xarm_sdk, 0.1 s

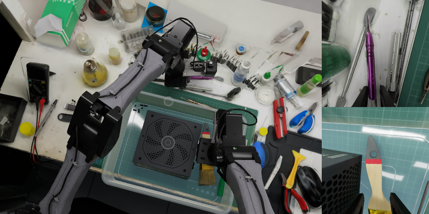R 305 -114 29, 18 22 -96, 13 -97 -20, 40. L 509 2 15, 15 -34 -93, -98 -20 -9, 20. Camera 117 -30 963, 28 8 -96, 27 -96 0
right.set_servo_cartesian([305.1, -114.0, 28.6, -168.2, -11.9, 5.3])
right.set_gripper_position(370)
left.set_servo_cartesian([509.0, 1.8, 15.2, -174.7, -21.1, -80.1])
left.set_gripper_position(181)

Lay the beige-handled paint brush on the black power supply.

right.set_servo_cartesian([307.7, -115.0, 20.4, -168.8, -11.9, 4.9])
right.set_gripper_position(359)
left.set_servo_cartesian([516.3, -5.1, 10.4, -173.2, -21.4, -80.0])
left.set_gripper_position(173)
